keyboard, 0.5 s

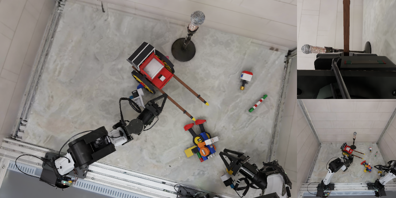R 324 1058 -90, -68 45 58, 64 75 17, 43. L 69 1024 145, 67 -1 74, 4 100 -3, 10. Camera 1139, 0 99 13, 100 0 0

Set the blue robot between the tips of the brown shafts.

L> x10
